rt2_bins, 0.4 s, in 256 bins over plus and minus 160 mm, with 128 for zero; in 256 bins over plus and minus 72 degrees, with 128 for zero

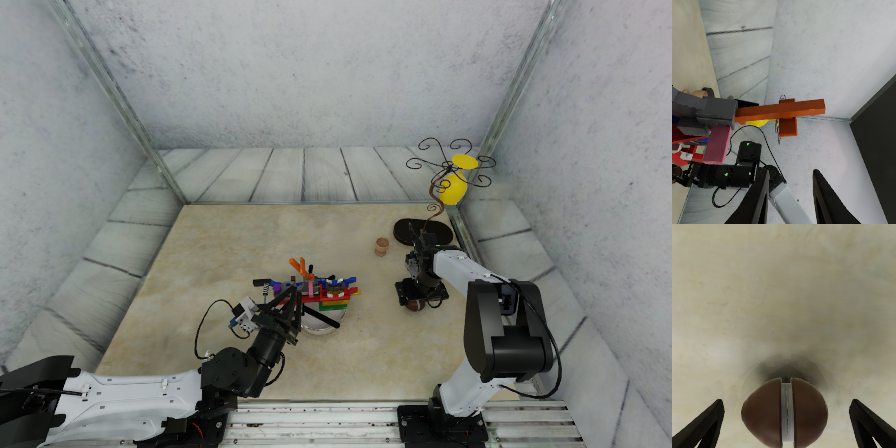R 299 -302 38, 4 0 -100, 14 -99 0, 92. L 208 33 259, 91 -39 11, -1 24 97, 28. Camera -55 -55 792, 66 -1 -75, -1 -100 0

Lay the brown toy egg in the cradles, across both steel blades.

0 128 128 128 128 128 128 14 128 128 128 128 128 128 182
